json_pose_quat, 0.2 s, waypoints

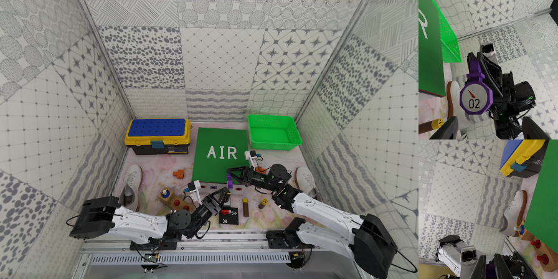R 210 -24 256, 33 94 -3, 23 -11 -97, 11. L 123 12 254, 70 -70 13, -29 -11 95, 65. Camera -132 80 886, 63 -2 -77, -1 -100 2
{"right": {"position": [0.210, -0.024, 0.256], "rotation": [0.666, -0.717, 0.030, -0.203], "gripper": 0.011}, "left": {"position": [0.123, 0.012, 0.254], "rotation": [0.647, 0.639, 0.162, 0.383], "gripper": 0.065}}

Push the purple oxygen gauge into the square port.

{"right": {"position": [0.202, -0.032, 0.274], "rotation": [0.705, -0.675, 0.039, -0.217], "gripper": 0.000}, "left": {"position": [0.118, 0.016, 0.256], "rotation": [0.664, 0.611, 0.206, 0.378], "gripper": 0.066}}
